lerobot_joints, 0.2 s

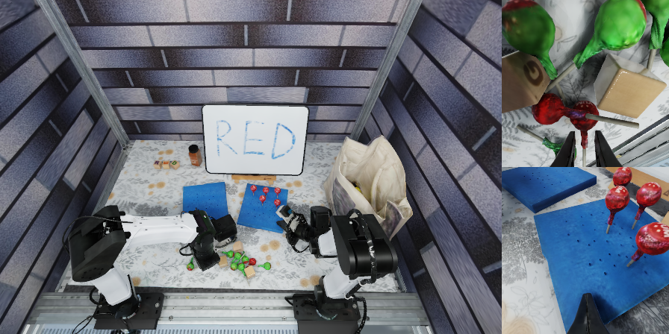R joints 2 90 12 37 -41 -33, 275 -182 31, 53 68 -51, 80 -60 4, 0. L joints -60 98 57 -55 0 -4, 130 82 32, -6 9 -99, -83 -56 0, 20. Camera -142 -76 873, 64 0 -77, 0 -100 0
{"right_j1.pos": 2.4, "right_j2.pos": 89.8, "right_j3.pos": 11.6, "right_j4.pos": 37.1, "right_j5.pos": -41.0, "right_j6.pos": -32.5, "right_grip.pos": 0, "left_j1.pos": -59.7, "left_j2.pos": 98.4, "left_j3.pos": 57.3, "left_j4.pos": -55.0, "left_j5.pos": 0.2, "left_j6.pos": -3.6, "left_grip.pos": 21}

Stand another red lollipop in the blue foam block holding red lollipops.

{"right_j1.pos": 2.6, "right_j2.pos": 90.1, "right_j3.pos": 11.4, "right_j4.pos": 34.1, "right_j5.pos": -39.9, "right_j6.pos": -32.0, "right_grip.pos": 0, "left_j1.pos": -59.8, "left_j2.pos": 99.1, "left_j3.pos": 56.4, "left_j4.pos": -54.7, "left_j5.pos": 0.1, "left_j6.pos": -3.6, "left_grip.pos": 19}
